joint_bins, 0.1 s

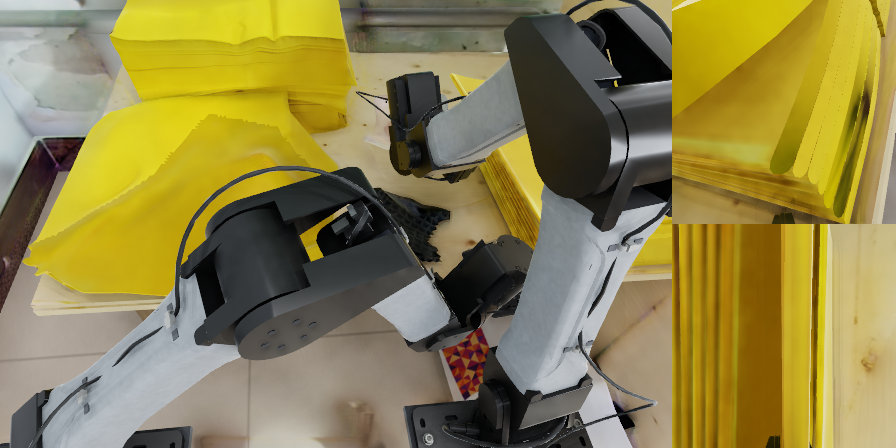R joints 10 108 50 13 69 -43, 399 -321 110, 41 -88 -25, 3 -26 96, 8. L joints -73 141 79 41 -18 24, 228 -340 24, 55 -76 -34, -80 -36 -48, 0. Camera -83 -5 545, 60 -10 -79, -10 -99 5

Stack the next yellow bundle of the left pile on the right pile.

123 120 135 116 125 123 0 128 128 128 128 128 128 0
